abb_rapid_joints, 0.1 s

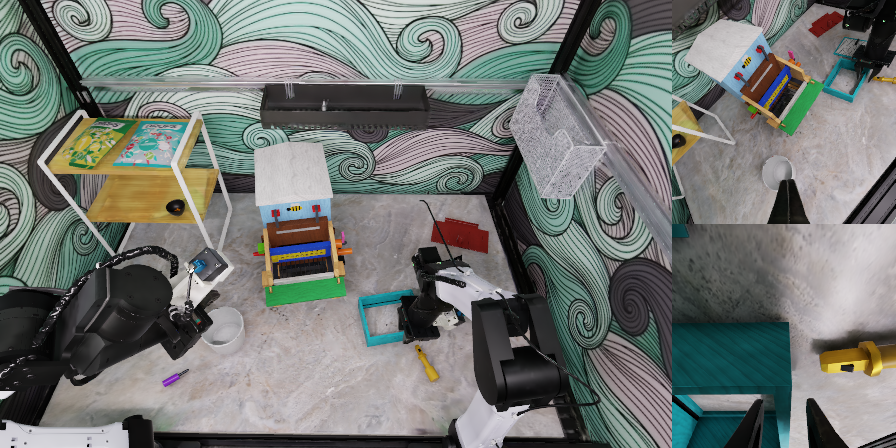R joints 9 97 54 -48 -15 88, 262 -222 35, -4 26 -97, -98 -18 -1, 30. L joints -66 62 92 -76 -28 -2, 158 122 382, 68 -39 -62, -68 -67 -31, 0. Camera -124 -68 885, 65 1 -76, 1 -100 0
T_ROB_R: MoveAbsJ [8.5,97.4,54.1,-47.7,-15.3,87.8], vmax, fine, tool0;
T_ROB_R: g_MoveTo 30.4;
T_ROB_L: MoveAbsJ [-66.2,61.5,92.3,-76.4,-27.5,-2.4], vmax, fine, tool0;
T_ROB_L: g_MoveTo 0.0;

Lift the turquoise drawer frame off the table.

T_ROB_R: MoveAbsJ [8.6,99.1,54.1,-46.9,-15.2,87.8], vmax, fine, tool0;
T_ROB_R: g_MoveTo 31.3;
